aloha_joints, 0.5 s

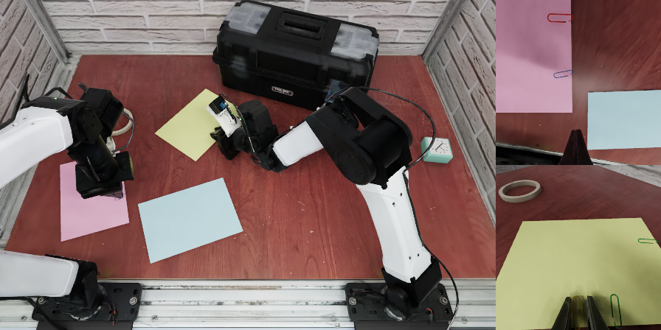R joints 39 130 67 34 -11 -5, 418 74 14, 55 68 -48, 77 -63 -1, 17. L joints -9 78 51 -63 0 -28, 206 266 83, -1 -1 -100, 31 -95 1, 0. Camera -118 -6 707, 53 0 -85, 0 -100 0
[-0.160, 1.355, 0.885, -1.100, 0.000, -0.493, 0.00, 0.683, 2.272, 1.164, 0.592, -0.188, -0.095, 0.19]

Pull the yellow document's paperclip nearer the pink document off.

[-0.160, 1.355, 0.885, -1.100, 0.000, -0.493, 0.00, 0.680, 2.293, 1.144, 0.548, -0.203, -0.105, 0.07]
